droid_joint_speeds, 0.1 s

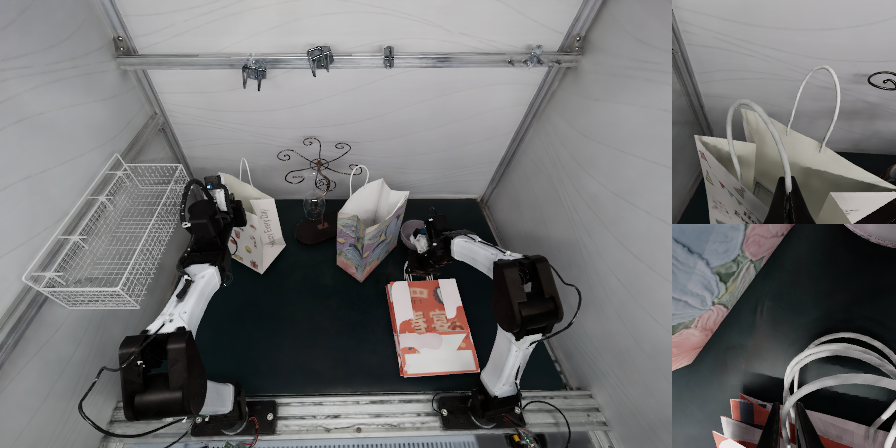R joints 9 109 73 -38 -19 11, 389 -190 54, 21 35 -91, 5 -94 -35, 11. L joints 4 82 59 15 3 -1, 470 334 315, 99 2 -14, 3 -100 3, 3. Camera -124 65 890, 65 -2 -76, -2 -100 1

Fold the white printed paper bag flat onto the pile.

[0.01, -0.27, 0.04, -0.20, -0.07, -0.04, 0.89, 0.13, -0.42, -0.12, -0.34, 0.69, 0.01, 1.00]
